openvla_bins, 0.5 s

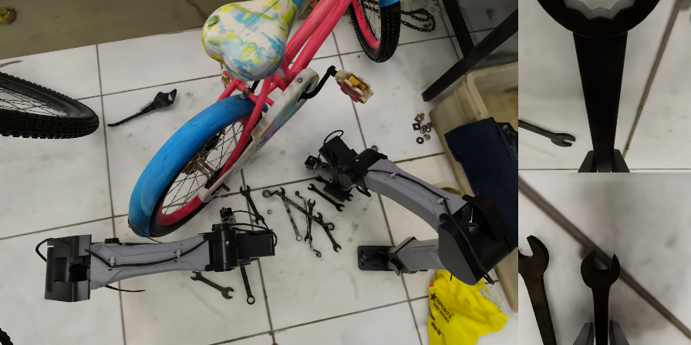R 230 43 880, 0 22 97, 56 -81 18, 14. L -53 226 773, 7 41 91, 96 -26 4, 13. Camera 881, 1 -21 -98

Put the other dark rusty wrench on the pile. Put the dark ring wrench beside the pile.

128 128 128 128 128 128 0 125 132 148 125 124 126 0
